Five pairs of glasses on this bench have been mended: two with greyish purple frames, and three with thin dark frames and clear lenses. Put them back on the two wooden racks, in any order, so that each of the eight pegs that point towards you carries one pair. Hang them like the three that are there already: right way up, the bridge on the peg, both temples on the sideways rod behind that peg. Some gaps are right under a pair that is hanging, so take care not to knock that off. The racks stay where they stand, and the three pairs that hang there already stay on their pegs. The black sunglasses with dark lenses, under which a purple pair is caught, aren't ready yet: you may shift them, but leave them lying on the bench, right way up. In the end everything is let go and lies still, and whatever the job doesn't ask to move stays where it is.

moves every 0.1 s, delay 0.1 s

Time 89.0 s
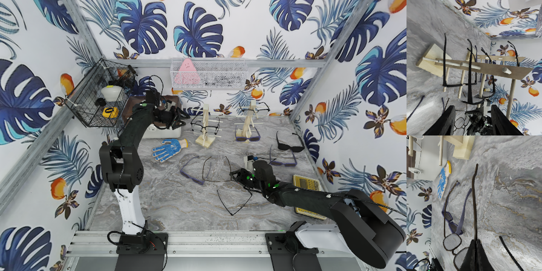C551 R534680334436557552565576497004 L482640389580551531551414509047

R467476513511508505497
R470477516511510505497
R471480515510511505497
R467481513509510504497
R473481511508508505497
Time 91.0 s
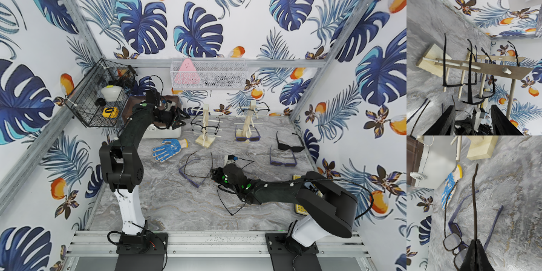C551 R511679339443553563566575497004 L482640389580551531551414509047

R496486510505501504497
R497487509505501504497
R498490506504501503497
R499495503
R500498501
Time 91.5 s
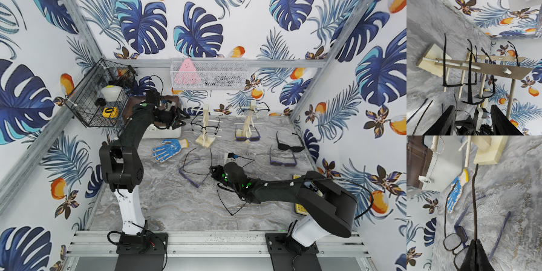C551 R510676341441548565563577500004 L482640389580551531551414509047

hold
hold
R501502500
R501502500
hold
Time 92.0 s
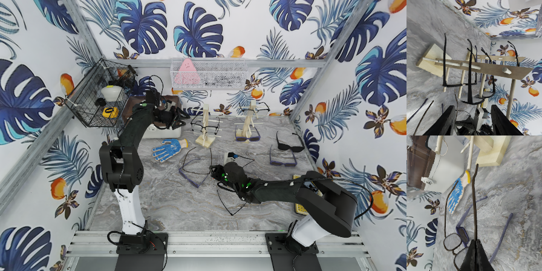C551 R510676342442548566563577500004 L482640389580551531551414509047

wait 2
R502502501499499502497
R503504502499499504497
R503501515500498505497
R503499526501497504497
R505501535501497503497
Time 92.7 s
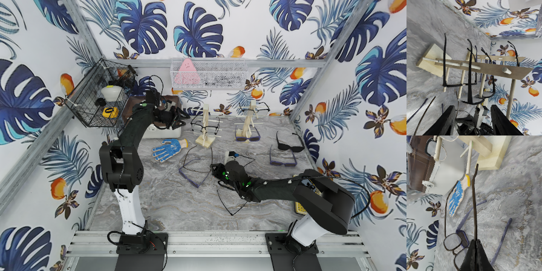C551 R513677346442547567562579499004 L482640389580551531551414509047

R503498539501496502497
R502498538500495503497
R502499536498494503497
R503500535495495504497
R503502534492495505497
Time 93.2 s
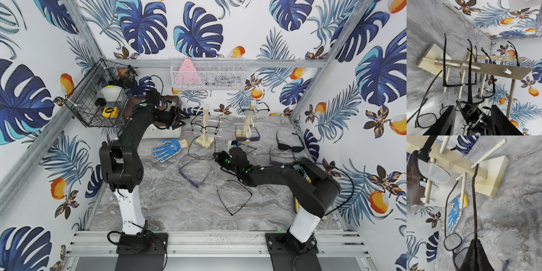C551 R516676365441543568558581498004 L482640389580551531551414509047

R503504530489495505497
R503507526486495505497
R502510522484495504497
R501511518484496504497
R500512508486496503497
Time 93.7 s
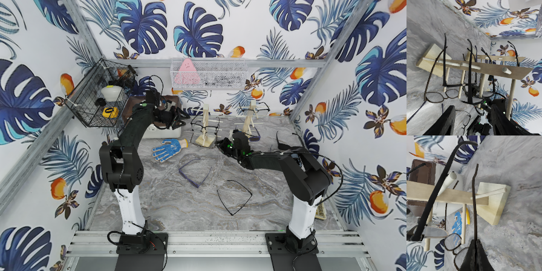C551 R519674381438545564553584492004 L482640389580551531551414509047

R500513504486496502497
R500513503487496502497
R500511505488497502497
R501510503489498501497
R500509501490498501497
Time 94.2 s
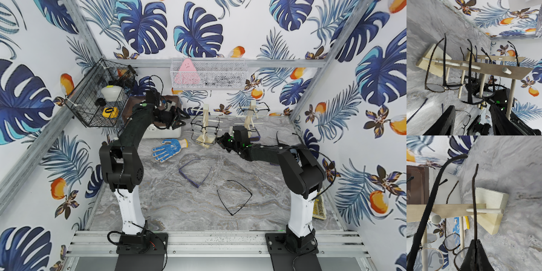C551 R520676386437550559552584485004 L482640389580551531551414509047

R499509501491498501497
R499508502492498500497
R500508503492498500497
R500508502492498500497
R500507499493498500497
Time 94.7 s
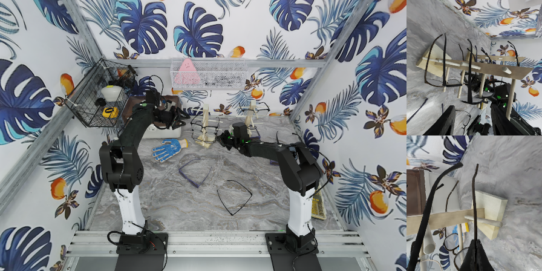C551 R520676389437552557552583482004 L482640389580551531551414509047

R500508496494498500497
R499507494495498501497
R499506495495498501497
R499506495496498501497
R499506495496498501497
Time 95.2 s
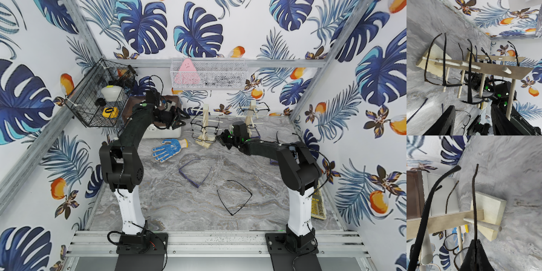C551 R520677390437554556553583480004 L482640389580551531551414509047

R499505496496499501497
R500503497497499501497
hold
hold
hold
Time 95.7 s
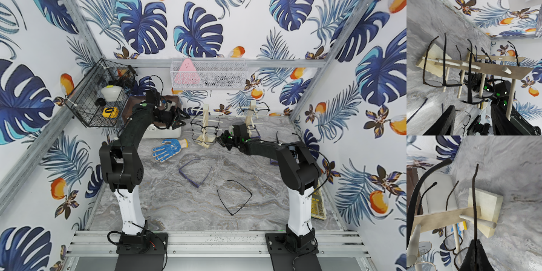C551 R520678388435555553552582478004 L482640389580551531551414509047

hold
hold
R500499501501500500524
R500500501501500500524
R500499501501500500517
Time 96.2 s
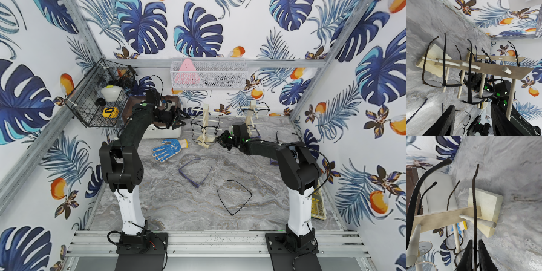C551 R520678388435555553552582477026 L482640389580551531551414509047

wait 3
R503496503501501500500
R507493506502502500500
R507493505
R505494504
R502494502
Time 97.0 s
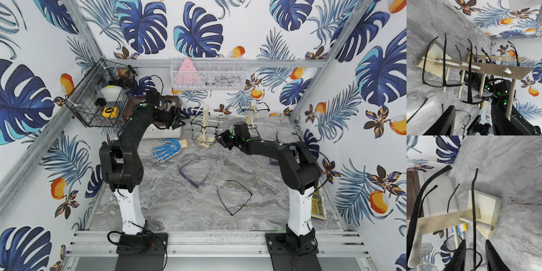C551 R521678389436555554552582477026 L482640389580551531551414509047

R500494501
R500494501
R500494501
R500494501
R500494501
R500494501
R500494501
R500494500
R500495500
R500494500
R504494495501499500500
R509494489500498499500
R510492476
R511494465498498498500
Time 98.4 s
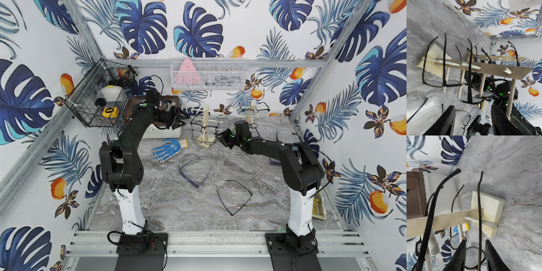C551 R523674388436553555552583480026 L482640389580551531551414509047

R513500457497498496500
R517504456497500494500
R515509465496500494500
R521514468496501491500
R526518469495501488500
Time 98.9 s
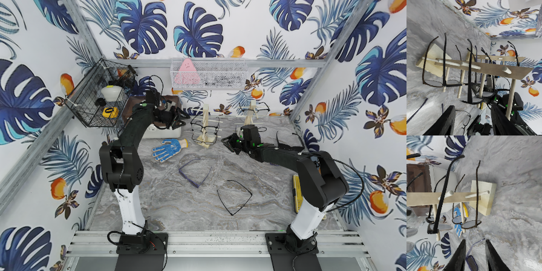C551 R529669376438554556554582481026 L482640389580551531551414509047

R535523464494502486500
R530521470494502487500
R534522471494502486500
R538523472494502485500
R542525469493501484500
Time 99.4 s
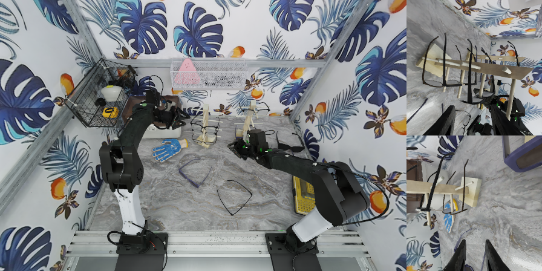C551 R539669366446562557564574481026 L482640389580551531551414509047

R546521477494501482500
R548517485494500481500
R550516490494499480500
R538517491493499484500
R535517496493497485500
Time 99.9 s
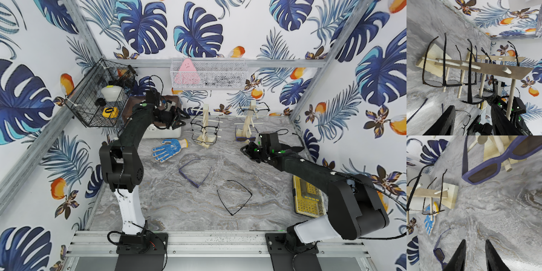C551 R557670363460571558577560478026 L482640389580551531551414509047

R536518501492497486500
R541520505491496485500
R536524503490497487500
R534526502489496487500
R533524503488496487500
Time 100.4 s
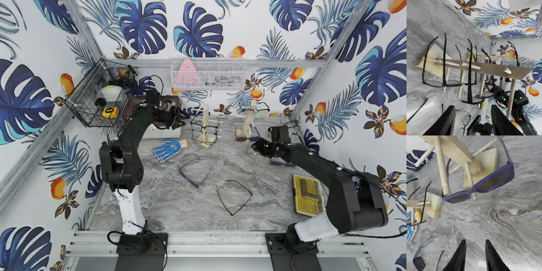C551 R570669368469576557584549479026 L482640389580551531551414509047

R538520510489496486500
R532519507490497489500
R531521505490497489500
R531522506489496489500
R535521511489496489500
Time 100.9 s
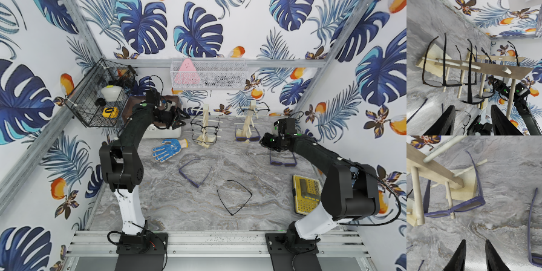C551 R583669376480581555592535482026 L482640389580551531551414509047

R530520508490497491500
R529521506490497491500
R529522507489496490500
R534521513489497489500
R529522508489498492500
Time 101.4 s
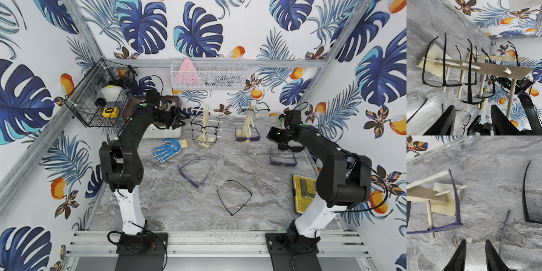C551 R596667386489584554596523484026 L482640389580551531551414509047

R530522506489498492500
R529523506489497492500
R531522510489497491500
R527524506489498493500
R522526502489498494500
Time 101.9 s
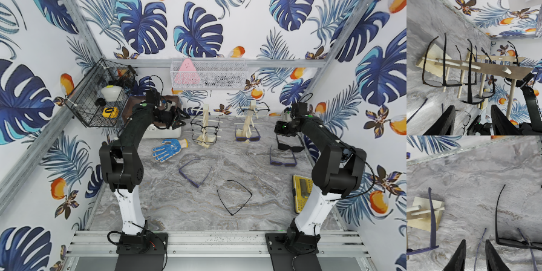C551 R609666395498585553598511486026 L482640389580551531551414509047

R517527499489498496500
R514527499490499497500
R513527498491499497500
R510527496491500498500
R507530495491500500500
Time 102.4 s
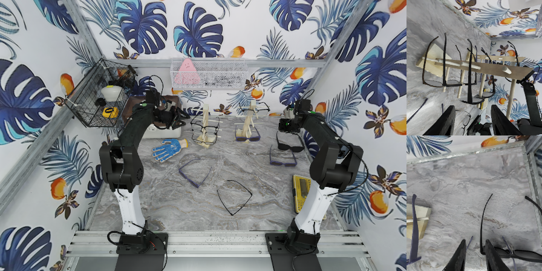C551 R614666398503585552599504488026 L482640389580551531551414509047

R504533495492500501500
R503535494492501501500
R502536494493501502500
R501537494493501502500
R501537493492501502500
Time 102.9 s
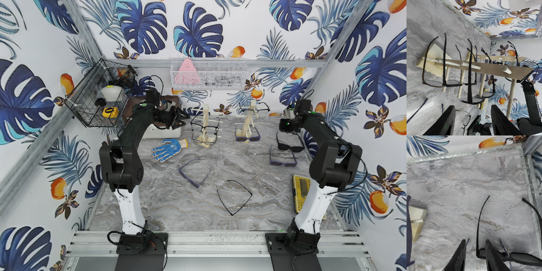C551 R615667399503585553599503488026 L482640389580551531551414509047

R501533493492501502500
R501532493492501502500
R500531493492501502500
R501531492492501502500
R500528492493501502500
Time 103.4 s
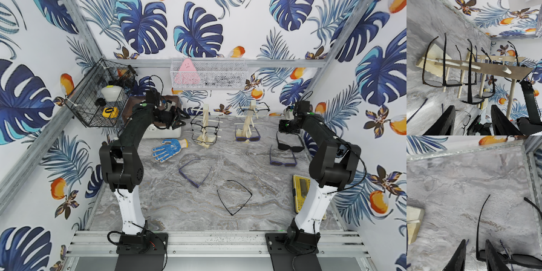C551 R615671398503586551599504488026 L482640389580551531551414509047

R500518493495501501500
R500506497
hold
R500498500
R500498500
R500498500
R500498500
R499498500
R499498500
R499498500
hold
R499498500
R498502500
R497506501500501500500
R498515501500502499500
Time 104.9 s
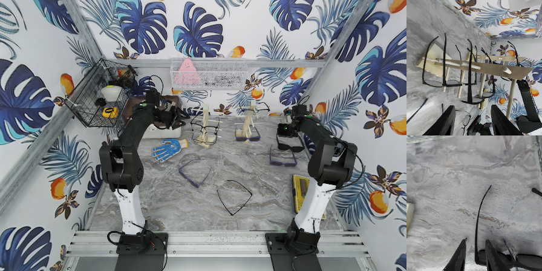C551 R616676397503588547599504487026 L482640389580551531551414509047

R500522501499503498500
R500526501499503497500
R499521503500502497500
R498520503
R498517503
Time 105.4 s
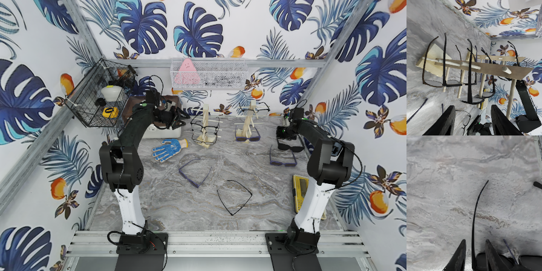C551 R617682396507589545599501483026 L482640389580551531551414509047

R498517503
R498518502
R498518501
R498518501
R498516502
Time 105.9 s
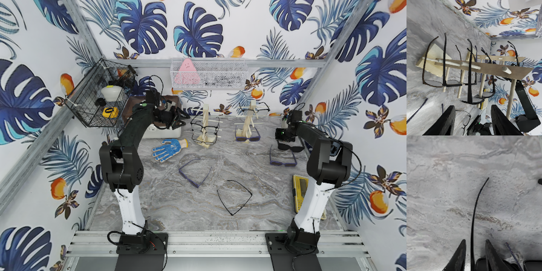C551 R617686395508589545598501483026 L482640389580551531551414509047

R498513502
R498510502
R498509501
R498508501
R498509501
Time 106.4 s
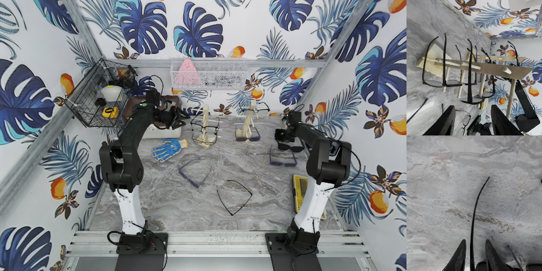C551 R617687396508588546598501483026 L482640389580551531551414509047

R498508500
R498506500
R498502500
hold
hold
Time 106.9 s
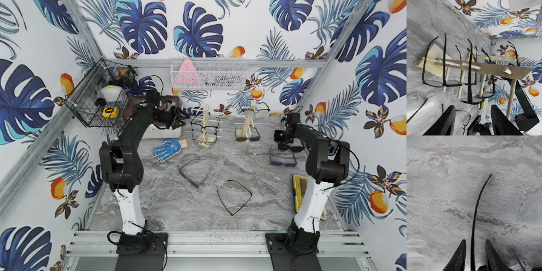C551 R616689396507589546599500483026 L482640389580551531551414509047

hold
hold
R500499500500500500474
R500499500500500500474
R500499500500500500491
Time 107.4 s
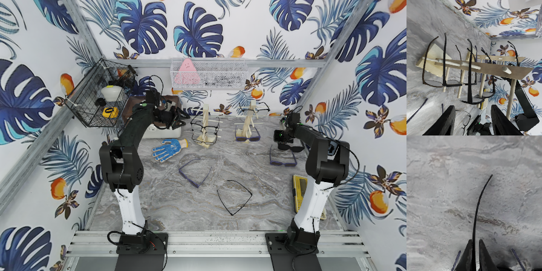C551 R616689396508589546599500483004 L482640389580551531551414509047

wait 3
R500483501501500499497
R501467502503500499497
R499453502503498499497
R498440503504497500497
R496449510503492500497
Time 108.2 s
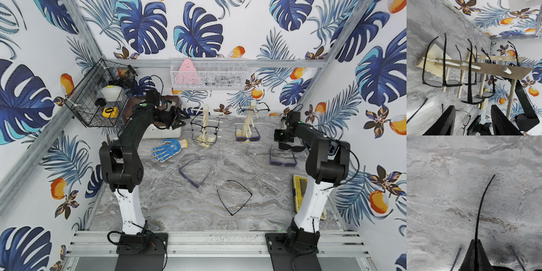C551 R616685396507589544599500483004 L482640389580551531551414509047

R493463514501488500497
R489482521499482500497
R486502524497478501497
R486524518495479501497
R487530509495483501497
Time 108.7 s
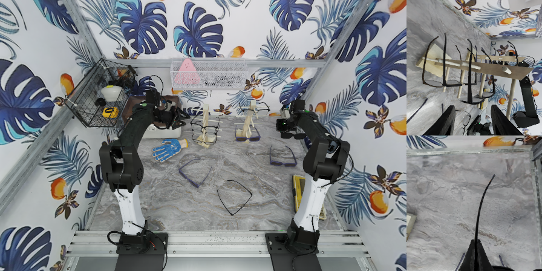C551 R615677407501587549600499500004 L482640389580551531551414509047

R490524505497487501497
R493513505500491501497
R495507506502494501497
R496504506503497501497
R497506505503498501497
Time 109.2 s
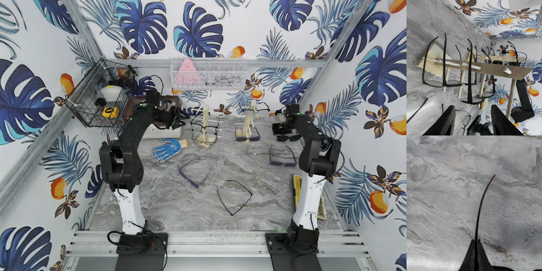C551 R613685407497589545600499509004 L482640389580551531551414509047

R497510502
R497510502
R497509503
R497507503
R497507503
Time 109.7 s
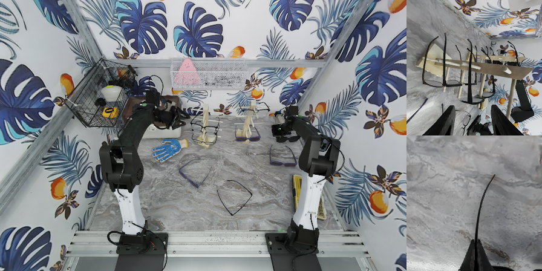C551 R613688407497589546600499509004 L482640389580551531551414509047

R497505502
R497502503
R497502502
R497502501
R497502501
R497503501
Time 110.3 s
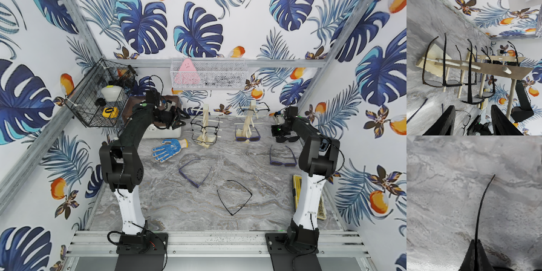C551 R613689408496589546600499509004 L482640389580551531551414509047

R498502500
R499502500
hold
hold
hold
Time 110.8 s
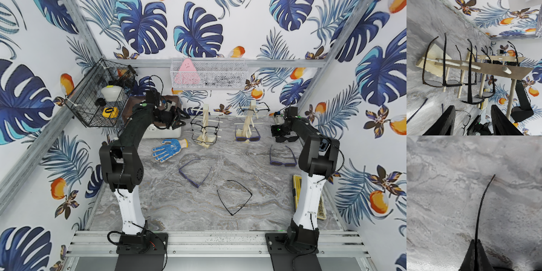C551 R613689408495588547599500510004 L482640389580551531551414509047

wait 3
R499501500499500500537
R499501499499500500537
R500501500499500500524
R500497500
R500495500
R500495500
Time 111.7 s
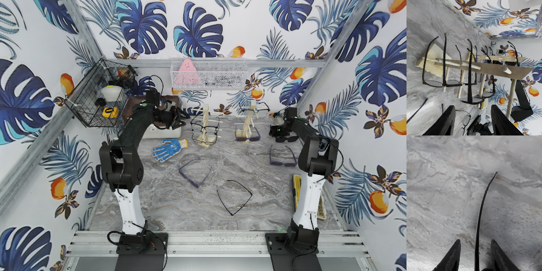C551 R612691408495589545599501511039 L482640389580551531551414509047

R501492501
R501489501
R501482502502501500500
R501477502
R500470502
R501462503501501500500
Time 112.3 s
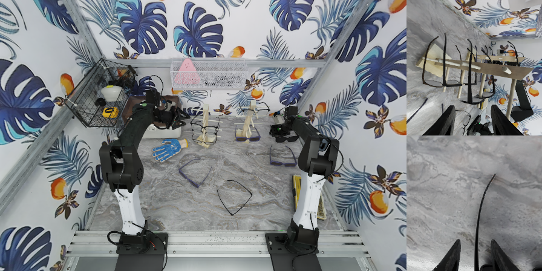C551 R613687408495589545599501511039 L482640389580551531551414509047

R505461497503502499500
R508464489503502499500
R514474472502504500500
R520472463504505499500
R519471472506504499500
